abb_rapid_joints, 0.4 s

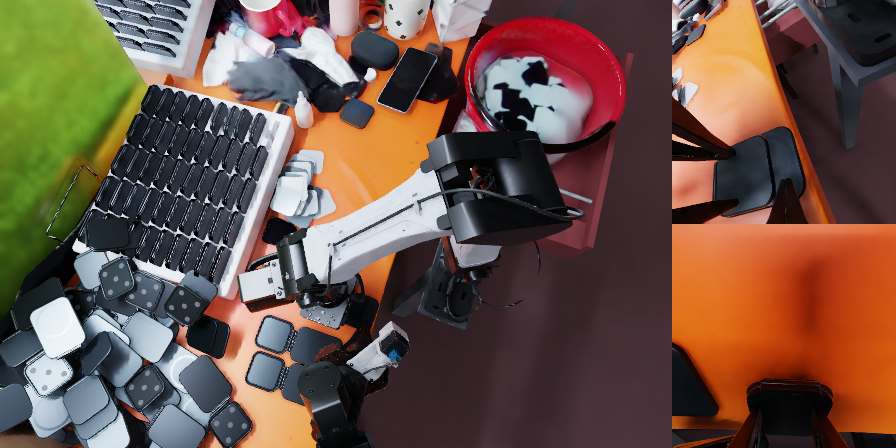R joints 33 96 50 -54 -8 32, 171 -80 21, -22 2 -97, 0 -100 -2, 37. L joints -49 91 9 40 31 52, 120 -52 17, 4 -83 -56, -89 23 -40, 0. Camera 146 7 770, 11 -28 -96, -93 -36 0
T_ROB_R: MoveAbsJ [33.0,96.2,50.3,-54.4,-8.0,32.2], vmax, fine, tool0;
T_ROB_R: g_MoveTo 36.9;
T_ROB_L: MoveAbsJ [-49.3,90.7,9.3,40.2,30.9,52.5], vmax, fine, tool0;
T_ROB_L: g_MoveTo 0.0;

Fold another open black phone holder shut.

T_ROB_R: MoveAbsJ [33.3,97.4,49.5,-55.2,-8.2,32.9], vmax, fine, tool0;
T_ROB_R: g_MoveTo 36.0;
T_ROB_L: MoveAbsJ [-50.0,86.8,9.9,38.4,31.1,51.5], vmax, fine, tool0;
